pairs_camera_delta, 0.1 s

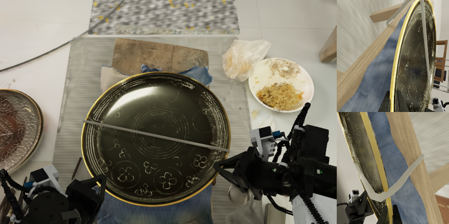R 111 119 649, -75 -5 66, 47 67 58, 5. L -144 147 641, 32 -45 84, 37 -75 -54, 7. Camera 942, 0 -46 -89

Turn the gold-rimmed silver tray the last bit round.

R: position x=+0 y=-6 z=+0 rotation rx=-0.8 ry=-3.8 rz=-4.1 grip=-5 | L: position x=+4 y=+7 z=-1 rotation rx=+1.6 ry=-3.2 rz=-2.8 grip=-7
